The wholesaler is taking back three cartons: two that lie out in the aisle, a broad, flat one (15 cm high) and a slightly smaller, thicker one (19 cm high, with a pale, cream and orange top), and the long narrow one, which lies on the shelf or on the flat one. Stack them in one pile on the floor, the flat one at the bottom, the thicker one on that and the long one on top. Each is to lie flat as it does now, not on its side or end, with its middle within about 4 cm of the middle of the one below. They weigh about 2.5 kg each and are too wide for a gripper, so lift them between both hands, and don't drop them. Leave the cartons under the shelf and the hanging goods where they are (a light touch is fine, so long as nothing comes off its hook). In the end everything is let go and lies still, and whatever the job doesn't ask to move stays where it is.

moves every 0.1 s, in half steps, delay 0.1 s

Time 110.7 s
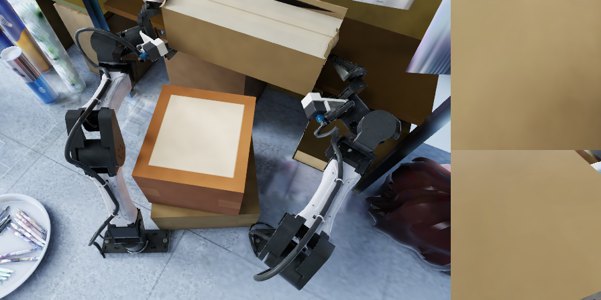C560 R554614368447481583535406501089 L475614410595479522525595480090

R506492505 L495468497505494494500
R506492505 L496472499505494494500
R504494505 L496474499505494494500
R504496505502502499500 L496476499505494494500
R504496505 L496476499503494495500
R504496505 L496476499503494495500
R504496505 L496476499505494494500
R504496505 L496476499505494494500
R504496505 L496476499503494495500
R504496505 L496476499503494495500
R504496505 L496476499505496494500
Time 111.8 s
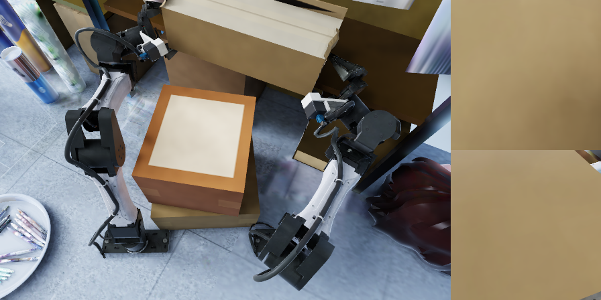C560 R554614368447481583535406501089 L475614410595480523525595480090

R504496505 L496478499505496494500
R506496505 L496478499503496495500
R499496502501500498500 L502478493505498496500
R494496500503498495500 L507478488508500498500
R484496495503494491500 L518476476511506503500
R474494491504488486500 L530476462517510507500
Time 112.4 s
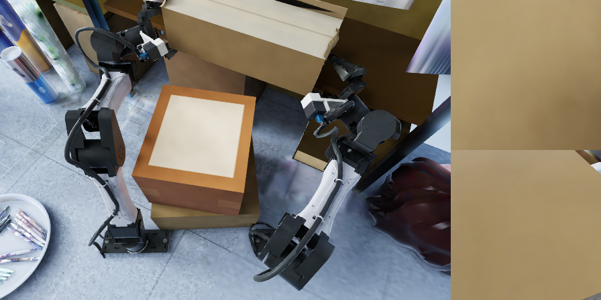C560 R554614368447481583534406500089 L475614410595480523525595480090

R466494485504484484500 L539474448520516511500
R456494480504480480500 L550472437525520513500
R454494479504478480500 L552472430526524515500
R451494475504476478500 L554472425526526517500
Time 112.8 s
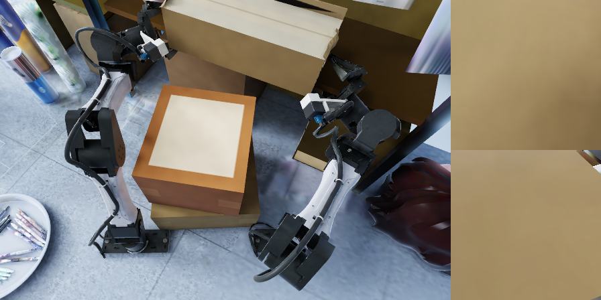C560 R554615368447482583532405500089 L475614410595480523525595482090

R469482482507488488500 L535466450519514507500
R486470488511496495500 L519460467515506500500
R493466490511500496500 L511458476511502496500
R481466485512496492500 L522454462518508499500
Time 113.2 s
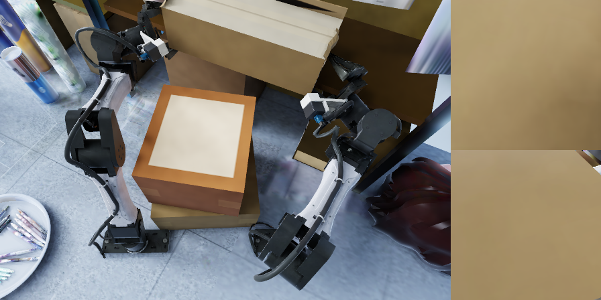C560 R554614368446481582532405499089 L475614410595479523525595482090

R471464480515494487500 L533452450523512501500
R470466478514492485500 L533456450521514502500
R463466474518490482500 L538460447520516504500
R458466471516486478500 L544462445521516506500
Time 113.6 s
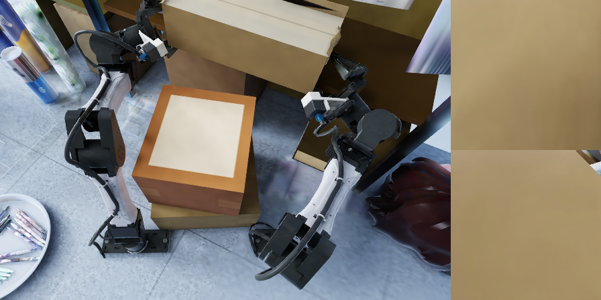C560 R555613368448480583533406498089 L475611408595477522526596488090

R455468470516486476500 L548466444521518508500
R451470469516484476500 L550468439521520508500
R450470467516484476500 L552468438522520510500
R450468467518484476500 L551466440521518508500
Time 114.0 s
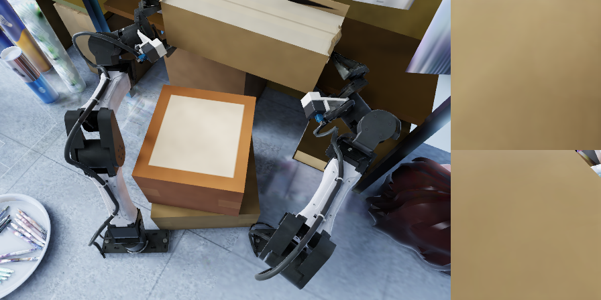C560 R554612368448479582532405496089 L474610408595476521527596490090

R452468467520484475500 L548464439523518508500
R452468465520486475500 L548464439525516505500
R452472467516486478500 L548464437527516506500
R455476468514486479500 L547470442523516508500
